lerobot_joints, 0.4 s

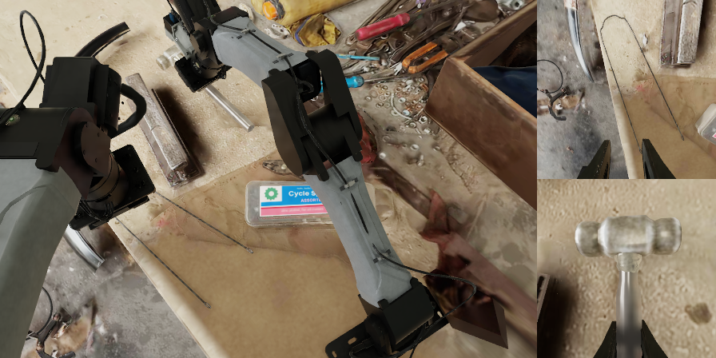R joints 3 145 125 -40 -6 -8, 608 -167 18, 50 13 -86, 22 -98 -2, 20. L joints -29 97 91 -70 -9 -30, 327 56 176, 29 1 -96, 3 -100 -1, 29. Camera 22 -8 681, 40 -23 -89, -50 -87 0
{"right_j1.pos": 2.5, "right_j2.pos": 145.1, "right_j3.pos": 125.4, "right_j4.pos": -39.9, "right_j5.pos": -6.0, "right_j6.pos": -8.5, "right_grip.pos": 21, "left_j1.pos": -29.0, "left_j2.pos": 96.8, "left_j3.pos": 90.7, "left_j4.pos": -69.5, "left_j5.pos": -9.0, "left_j6.pos": -29.7, "left_grip.pos": 32}

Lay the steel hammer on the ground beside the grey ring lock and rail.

{"right_j1.pos": 3.6, "right_j2.pos": 147.7, "right_j3.pos": 131.9, "right_j4.pos": -39.3, "right_j5.pos": -5.8, "right_j6.pos": -7.3, "right_grip.pos": 0, "left_j1.pos": -29.0, "left_j2.pos": 96.8, "left_j3.pos": 90.7, "left_j4.pos": -69.5, "left_j5.pos": -9.0, "left_j6.pos": -29.7, "left_grip.pos": 32}
